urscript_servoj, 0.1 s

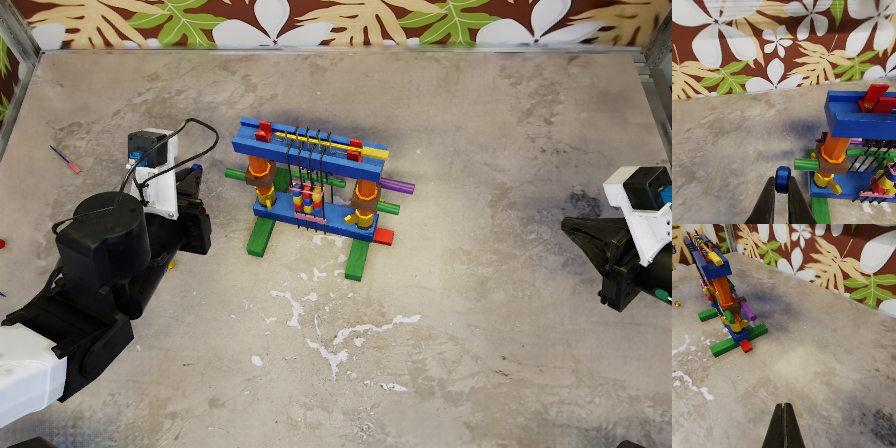R joints -23 54 32 -21 -56 -38, 277 -265 185, 69 60 -41, 66 -75 0, 0. L joints -26 67 26 24 -15 -4, 348 180 179, 93 -19 -31, -19 -98 0, 9. Camera -6 -5 720, 48 1 -88, 1 -100 -1
servoj([-0.3980, 0.9494, 0.5600, -0.3626, -0.9714, -0.6713]) # right
rq_move(255) # right
servoj([-0.4592, 1.1704, 0.4457, 0.4139, -0.2656, -0.0783]) # left
rq_move(229) # left

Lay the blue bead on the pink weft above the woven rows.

servoj([-0.5680, 1.1688, 0.4221, 0.5506, -0.3887, -0.0930]) # left
rq_move(255) # left
